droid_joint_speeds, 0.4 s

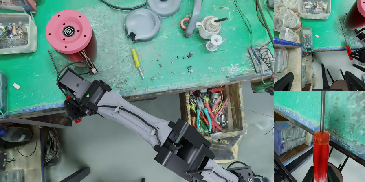R joints 51 136 113 -45 -23 34, 288 154 50, -10 51 -86, 32 -80 -51, 23. L joints 13 76 100 -84 6 11, 273 358 320, 49 2 -87, 1 -100 -2, 92. Camera 183 -41 801, 20 -2 -98, -11 -99 0

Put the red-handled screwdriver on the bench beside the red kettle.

[0.11, 0.30, 0.32, 0.35, 0.25, 0.69, 1.00, 0.00, 0.00, 0.00, 0.00, 0.00, 0.00, 0.00]
